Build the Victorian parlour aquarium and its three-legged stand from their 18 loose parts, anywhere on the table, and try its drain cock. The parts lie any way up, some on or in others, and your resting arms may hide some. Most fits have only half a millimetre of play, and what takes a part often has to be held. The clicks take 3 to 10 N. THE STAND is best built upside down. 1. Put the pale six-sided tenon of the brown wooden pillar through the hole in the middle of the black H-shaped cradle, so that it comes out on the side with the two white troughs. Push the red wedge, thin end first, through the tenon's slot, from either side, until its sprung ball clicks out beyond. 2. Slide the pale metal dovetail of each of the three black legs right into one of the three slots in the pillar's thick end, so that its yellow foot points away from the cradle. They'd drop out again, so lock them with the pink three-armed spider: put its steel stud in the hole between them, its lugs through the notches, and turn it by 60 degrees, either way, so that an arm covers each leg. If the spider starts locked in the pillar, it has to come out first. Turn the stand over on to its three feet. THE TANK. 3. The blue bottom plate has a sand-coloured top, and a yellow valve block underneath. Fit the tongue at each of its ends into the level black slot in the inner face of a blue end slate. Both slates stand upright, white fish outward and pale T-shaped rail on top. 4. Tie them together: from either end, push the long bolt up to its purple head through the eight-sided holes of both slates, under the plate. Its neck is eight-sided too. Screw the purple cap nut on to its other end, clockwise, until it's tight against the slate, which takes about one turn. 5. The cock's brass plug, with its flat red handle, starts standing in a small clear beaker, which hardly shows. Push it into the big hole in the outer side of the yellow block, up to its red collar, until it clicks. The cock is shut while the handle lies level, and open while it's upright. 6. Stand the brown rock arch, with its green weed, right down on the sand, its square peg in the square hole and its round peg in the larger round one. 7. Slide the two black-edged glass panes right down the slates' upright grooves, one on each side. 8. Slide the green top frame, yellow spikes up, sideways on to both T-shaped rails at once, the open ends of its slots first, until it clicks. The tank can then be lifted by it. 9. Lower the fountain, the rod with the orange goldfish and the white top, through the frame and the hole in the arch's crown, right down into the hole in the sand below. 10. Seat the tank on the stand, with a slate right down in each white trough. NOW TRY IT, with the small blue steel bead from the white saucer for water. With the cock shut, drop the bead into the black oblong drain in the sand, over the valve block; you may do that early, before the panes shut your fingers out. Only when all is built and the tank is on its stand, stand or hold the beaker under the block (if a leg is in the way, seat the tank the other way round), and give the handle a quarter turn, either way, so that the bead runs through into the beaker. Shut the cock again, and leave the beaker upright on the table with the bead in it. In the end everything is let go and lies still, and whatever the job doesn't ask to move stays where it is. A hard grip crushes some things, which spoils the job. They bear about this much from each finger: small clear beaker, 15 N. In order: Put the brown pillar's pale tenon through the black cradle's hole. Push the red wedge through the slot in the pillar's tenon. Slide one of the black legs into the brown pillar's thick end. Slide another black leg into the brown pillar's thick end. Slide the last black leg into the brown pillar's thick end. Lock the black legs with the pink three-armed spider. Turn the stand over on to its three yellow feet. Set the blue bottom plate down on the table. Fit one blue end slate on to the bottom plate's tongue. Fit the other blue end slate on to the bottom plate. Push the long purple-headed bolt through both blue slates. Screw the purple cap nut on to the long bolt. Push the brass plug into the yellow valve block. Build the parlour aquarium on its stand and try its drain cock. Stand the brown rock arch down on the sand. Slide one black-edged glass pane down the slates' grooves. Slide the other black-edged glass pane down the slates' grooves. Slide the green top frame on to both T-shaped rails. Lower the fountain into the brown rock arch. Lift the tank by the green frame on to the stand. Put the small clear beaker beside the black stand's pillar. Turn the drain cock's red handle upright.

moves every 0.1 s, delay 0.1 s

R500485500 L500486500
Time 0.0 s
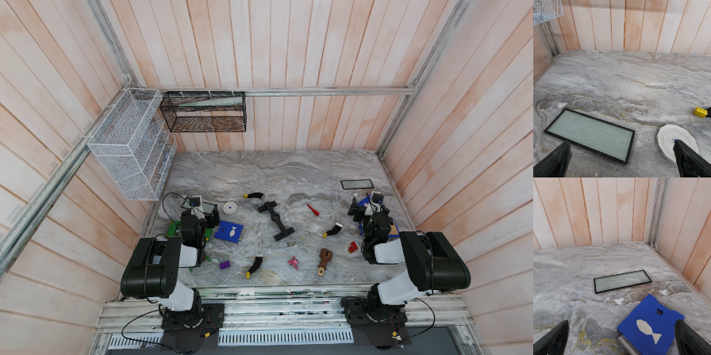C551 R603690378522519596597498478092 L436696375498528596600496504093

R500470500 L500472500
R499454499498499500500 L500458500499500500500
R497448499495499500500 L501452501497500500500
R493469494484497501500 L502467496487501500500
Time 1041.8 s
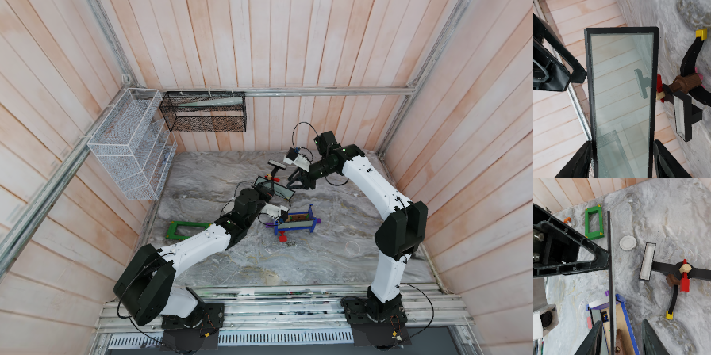C551 R520660377424565506522517596035 L503663376541527587461592490055

R485505496496497505500
R487503496496497505500
R489502496497497504500
R490501495497497505500
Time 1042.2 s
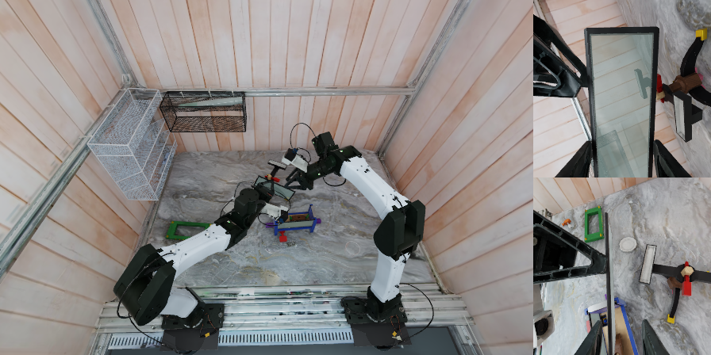C551 R519661377424564505522518596035 L503663376541527587461592490055

R490500495497497505500
R490500495497497505500
R490500494497497504500
R490500494497497504500
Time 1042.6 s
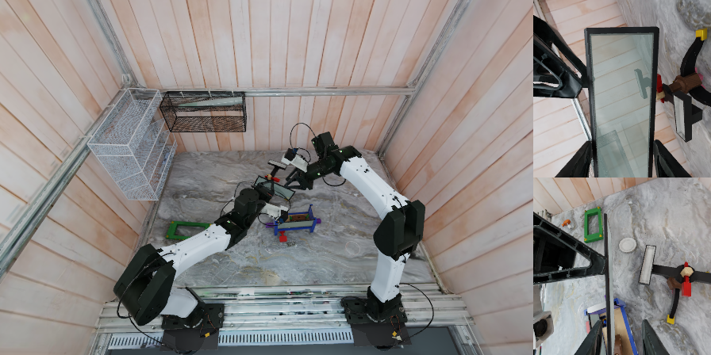C551 R518661377424564505522518596035 L503663376541527587461592490055

R490500494497497504500
R491500494497497504500
R491500494497497504500
R491500494497497504500
R491500494497497504500
R491500494497497504500
R492501495498497504500
R494502497498498503500
R497502499
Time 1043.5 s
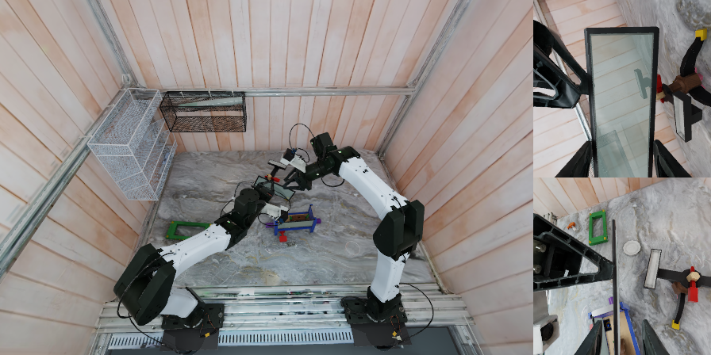C551 R516661376422562503519520596035 L503663376541527587461592490055

R498501500
hold
hold
hold
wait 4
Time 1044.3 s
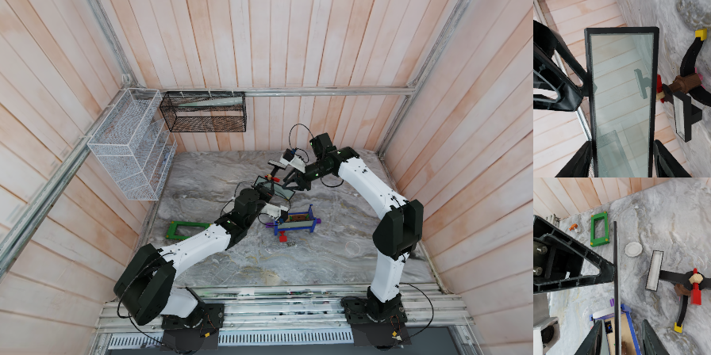C551 R516661376421561502519521596035 L503663376541527587461592490055

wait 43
R493498500502500498500
R488497500504500497500
R487497500504500497500
R489497505505501497500
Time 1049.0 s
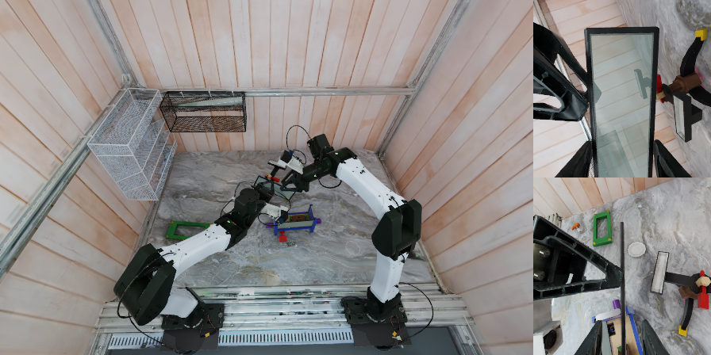C551 R513661374422562500516521596034 L503663376541527587461592490055

R492498509505503498500
R493499511505503498500
R496499510505503498500
R496500509504503498500
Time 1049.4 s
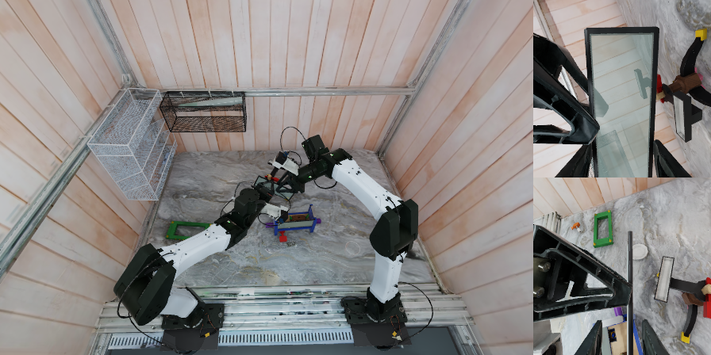C551 R510662374422563501517520597034 L503663376541527587461592490055

R496501509504503499500
R494502508503502499500
R494504508503502499500
R497505507502502498500
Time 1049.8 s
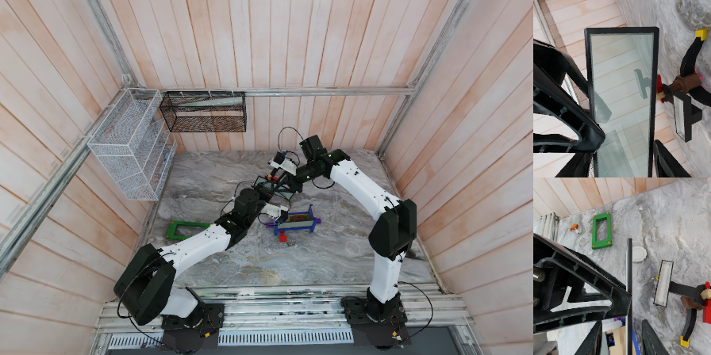C551 R508662374422562501517519597034 L503663376541527587461592490055

R499503507503503498500
R501501507503503498500
R502501506502502498500
R502500506502502498500
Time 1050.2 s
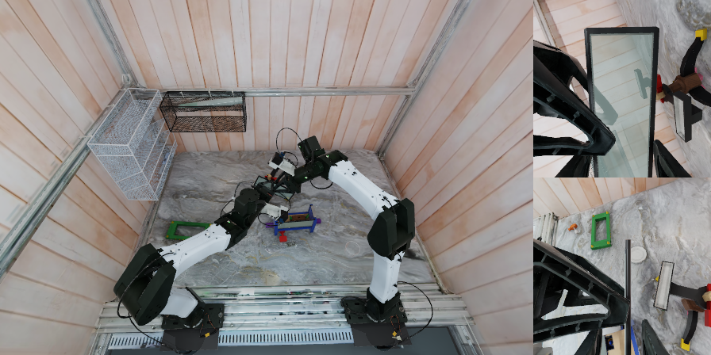C551 R507663375422562502517519597034 L503663376541527587461592490055

R502500506502502498500
R502500506502502498500
R502499505502502498500
R502499505502502498500
R502499505502502499500
R501499505
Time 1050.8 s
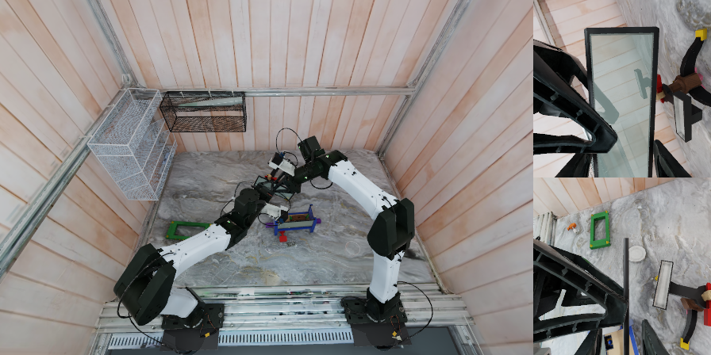C551 R508663375422563502517518597034 L503663376541527587461592490055

R501498504
R501498504
R501498504
R501498505
R501499504
R501498504
R501498504
R501498504
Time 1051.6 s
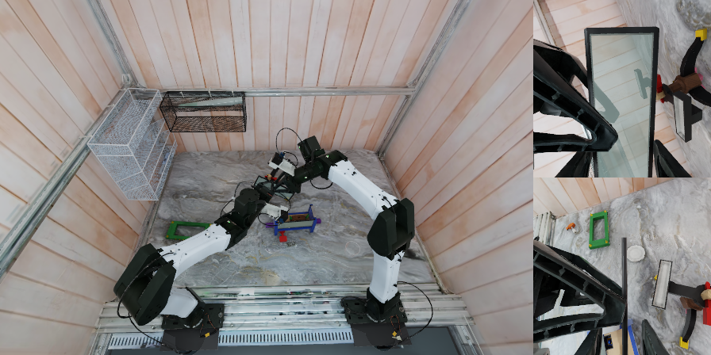C551 R508663375423563503518518597034 L503663376541527587461592490055

R501498503
R501498503
R501498503
R501498503
R501498503
R501498503
R501498502
R501498502
R500498501
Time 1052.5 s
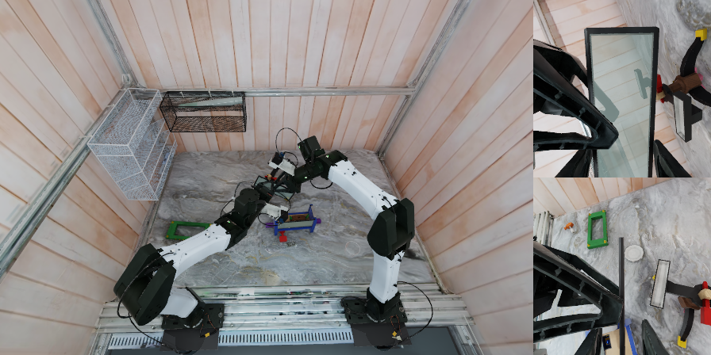C551 R508664376423564504519517597034 L503663376541527587461592490055

R500498501
R500497501
R500498501
R500498501
R500498501
R500498501
R501498501
R500498501
R500498501
R500498501501500500465
R500498501501500500465
R500498501501500500486
R501498501
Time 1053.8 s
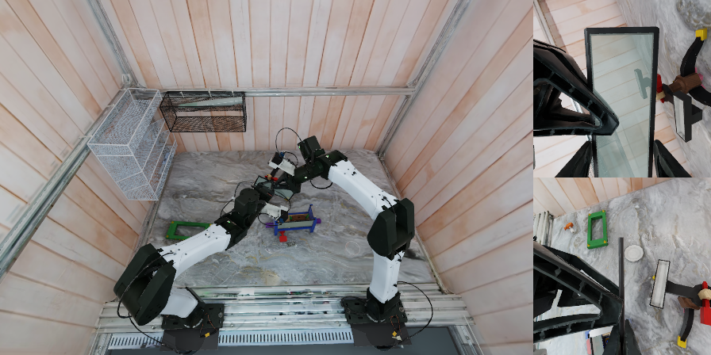C551 R508664376423563504519517597004 L503663376541527587461592490055

R501498501
R500498501
R500498501
R501498501
R500498501
R500498501
R501498501
R501498501
R501498501
R501498501
R501498501
R501498501
R500498501
R500498501
R501498501
R501498501 L500500500500500499514
R500498501
R500498501 L500500500500500500496
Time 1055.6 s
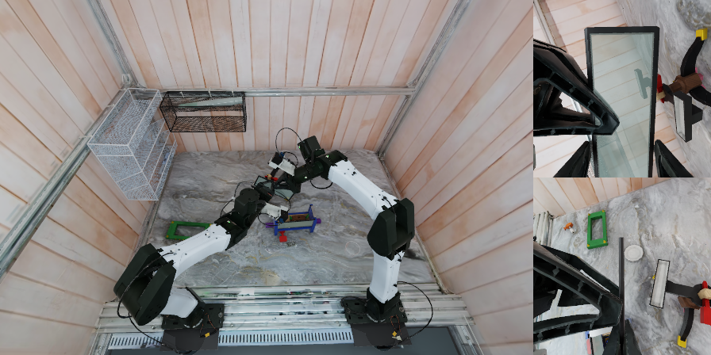C551 R508664376423564504520517597004 L503662376541526587462592491068

R500497500 L499502500499500500488
R499497499 L499503500499500500494
R499497498 L500502500
R499497498 L500503500
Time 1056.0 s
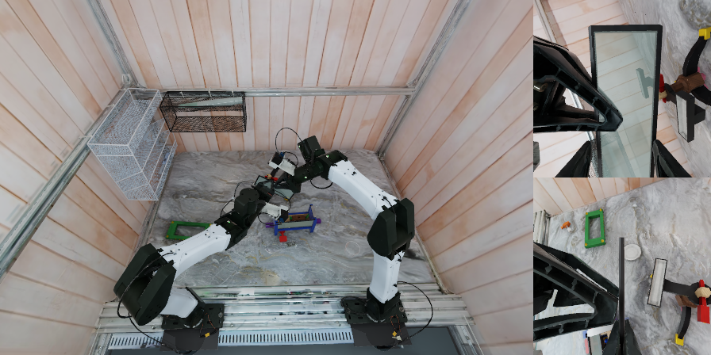C551 R508664376424564505520516597004 L503662376541526588462592491055

R499497498 L499503500
R499496498 L498503497498500501512
R499497499 L497503495498500501512
R499497498 L495502491498500501518
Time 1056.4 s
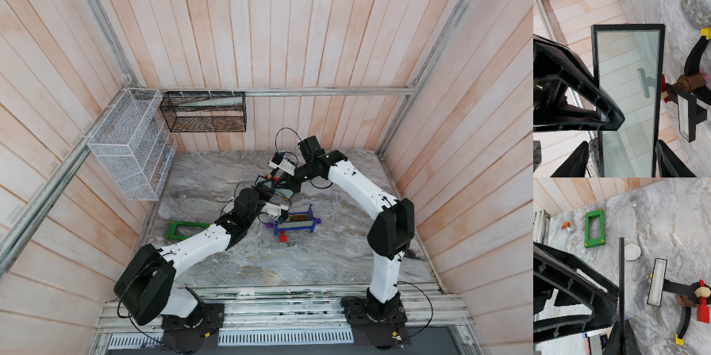C551 R508664376424564505520516597004 L503662376541525588462592491064

R499497498 L493501487498500501512
R499497498 L490500479498500501508
R499497499 L487504474497500502500
R499496499 L486510474495499503500
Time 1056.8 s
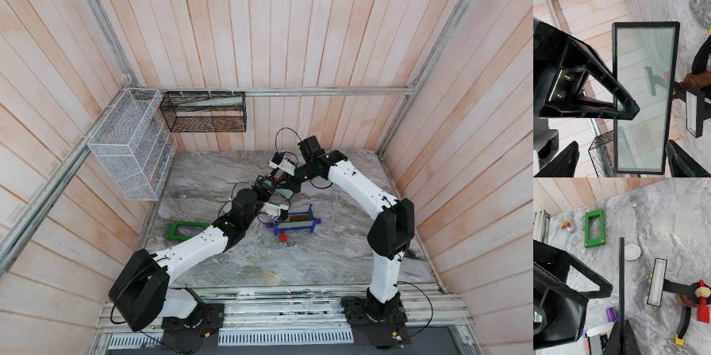C551 R508664376424564505520516597004 L502657372543521588465593495080

R499497498 L487514478494499504500
R499497498 L488517482494499504500
R499497499 L489520485493499504500
R499497499 L489520486494499504500
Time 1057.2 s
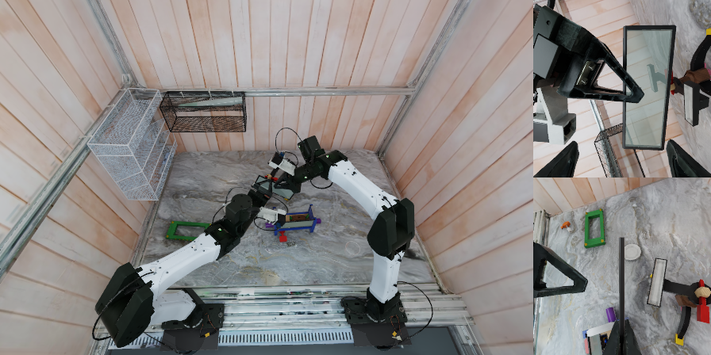C551 R508664376424564505520516597004 L500655368543521588465593495080

R499497498 L491518487494499504500
R499497498 L491518486494499503500
R499497498 L491517486494499503500
R499497499 L491518488494499503500
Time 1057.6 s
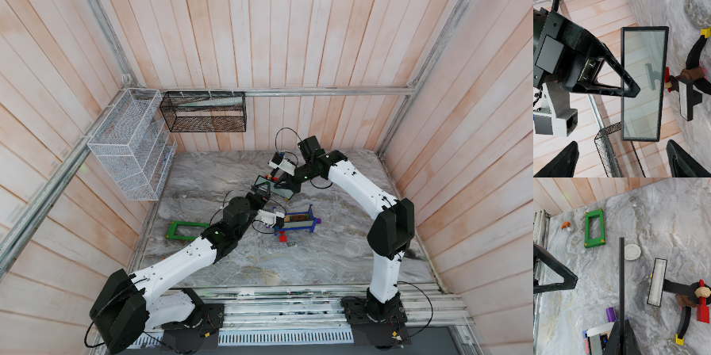C551 R508664376424564505520516597004 L498654364543521588464593495080

R499497498 L493519492494499504500
R499497499 L494520494494499504500
R499497499 L495521495494499504500
R499497499 L495520495495499503500
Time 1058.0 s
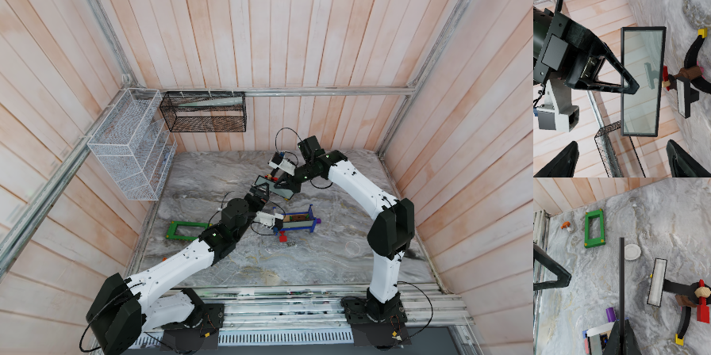C551 R508664376424564505520516597004 L498654364543522588464593494080

R499497498 L495519495495499503500
R499497499 L496519495495499503500
R499497499 L496518495495499503500
R499497499 L496517495495499503500
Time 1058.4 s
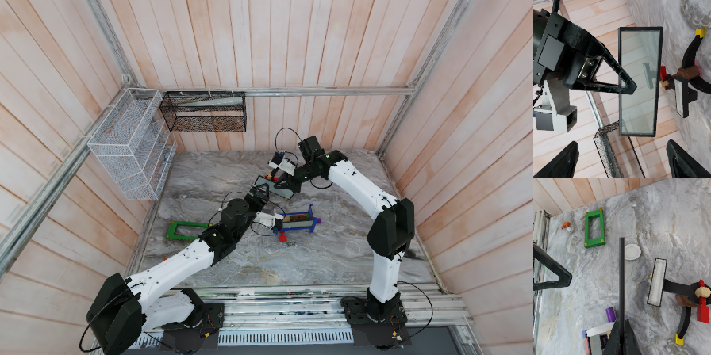C551 R508664376424564505520516597004 L498654363542522588464593494080

R499497499 L496517495495499503500
R499497499 L496517496495499503500
R499497498 L496517496495499503500
R499498498 L496517496495499503500
R500499498 L495517496495499503500
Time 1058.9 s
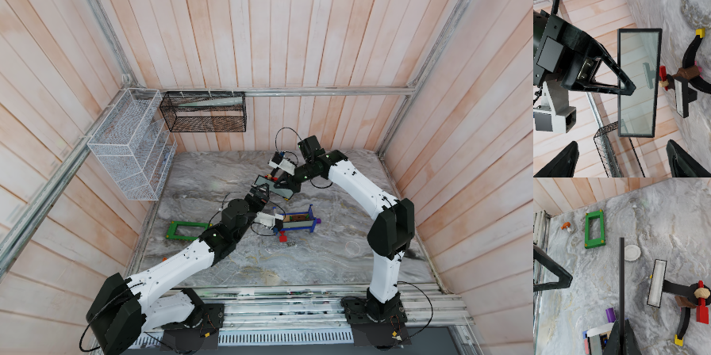C551 R508663376423564505520516597004 L498654363542522588464593494080

L496517496495499503500
L496517496495499503500
R500499498 L496517496495499503500
L496517496495500503500
L496517495495500503500
L496516496495500502500
L496515496496500502500
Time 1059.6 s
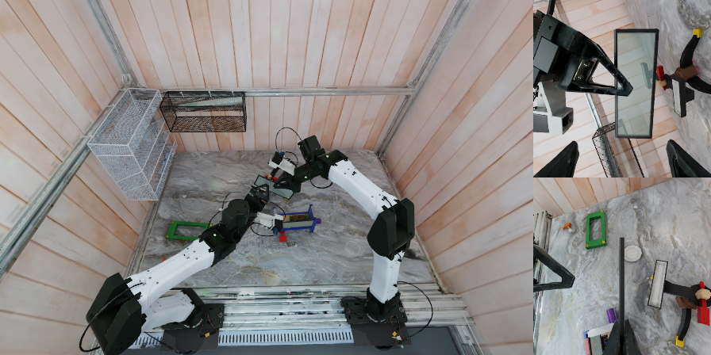C551 R508663376423564505519516597004 L497655363542523588463593493080

L497513496496500502500
L497513496497500502500
L497511496497500502500
L497511496497500501500
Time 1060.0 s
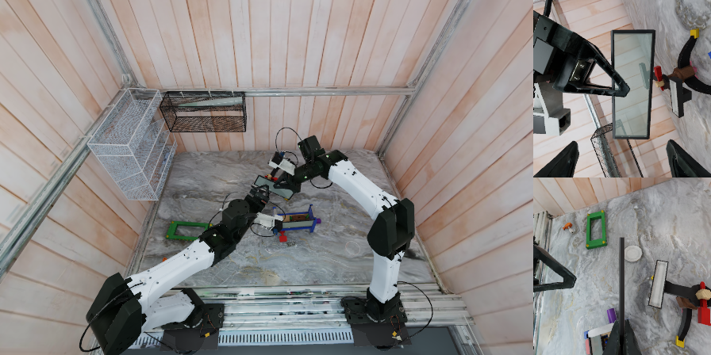C551 R508663376423564504519517597004 L497656363542524588463592492080

L497511497497500501500
L497511497497500501500
L497510497497500501500
L497511496497500501500
L497510497497500501500
L497511497497500502500
L497510497497500502500
L497510497497500502500
L497510497497500502500
L497510497497500501500
R510503498503497494496 L499517492492500497500
R520507495506494489496 L500523487487501491500
R528509494508492484496 L502529483483501487500
R533508496511491481496 L504531481481501485500
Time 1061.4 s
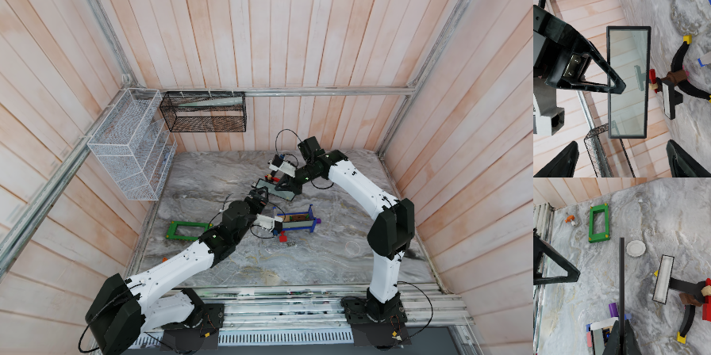C551 R510665374426567501515515598004 L497659362542527587467594487080

R537508498511489480496 L505530481481501485500
R539510498510488479496 L505528482481500486500
R538514498508487479496 L503521487486500490500
R534519498505488480496 L502514491491501494500
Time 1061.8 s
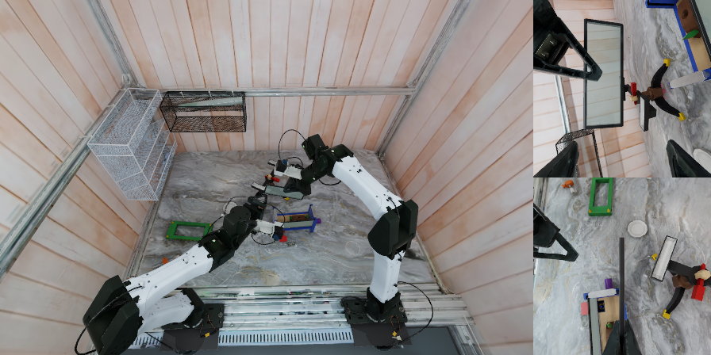C551 R519664372438578501503501600004 L498666357546534582482594471080

R528523498502490482496 L500511494494501497500
R521527500500494486496 L500509495496501499500
R516528503499496489496 L499509496496501500500
R513527504499499491496 L499509496497501501500
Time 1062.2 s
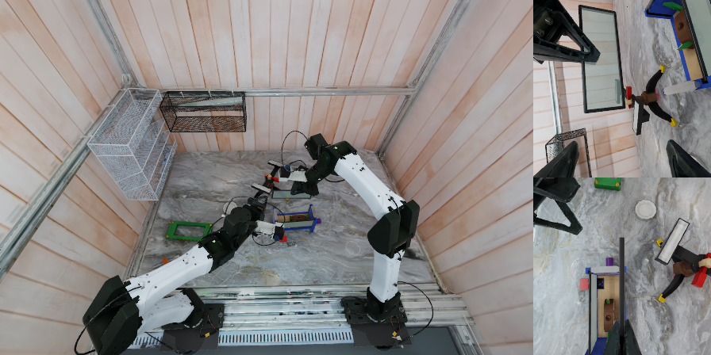C551 R524666370445584499493497600004 L499666356547535581485594468080

R511524505498500492496 L499509496497501501500
R509523505498501493496 L499508496
R508521507499501495496 L499508496
R507523506499501495496 L499508496
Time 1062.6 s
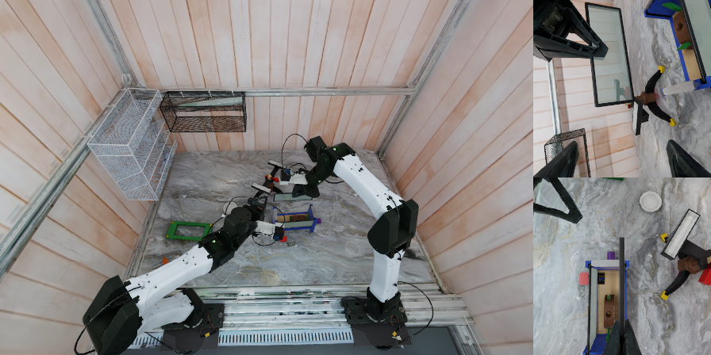C551 R525670369448585497492498600004 L499667356547535581485594468080

R507523506499502495496 L499508496
R506517507500502496496 L499508496
R506513507500502496496 L499507497
R506509507500502496496 L499506497
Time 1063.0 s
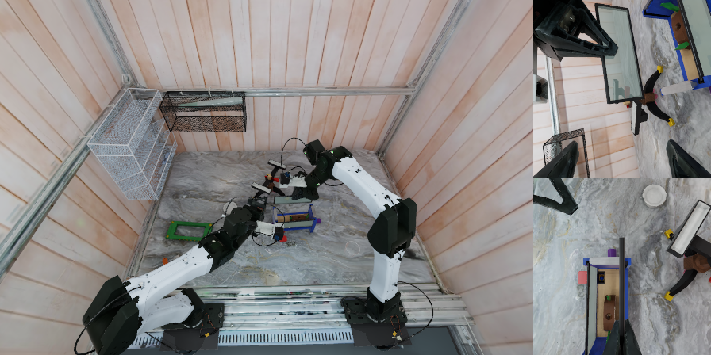C551 R525673369448585496491499600004 L499667356547536581485593467080

R507509506500502496496 L499506497
R507509506500502496496 L499506497
R507509506500502496496 L499505497
R507509505499502496496 L499506497
R507509505499502496496 L499505498
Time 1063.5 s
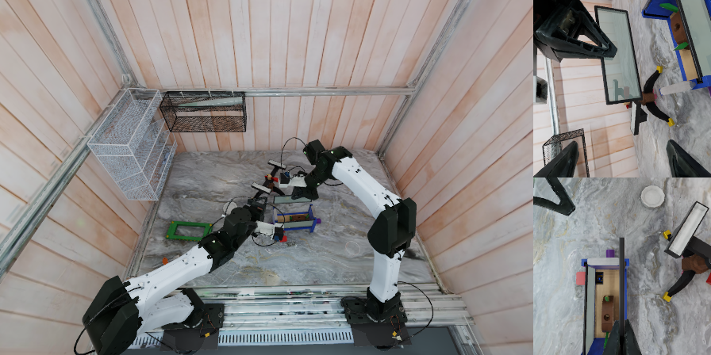C551 R525673370448585497492498600004 L499667356547536580485593467080

R508509505499502496496 L500506498
R508509505499502496496 L500506498
R508509505499502496496 L499505498
R507509504499502496496 L499506498
R507509504499502496496 L500506498
R506509504499502496496 L499506498
R505509503499501496496 L499506498
R505509503499501496496 L499506498
R505508503499501496496 L499506498
R505508503499501496496 L499506498
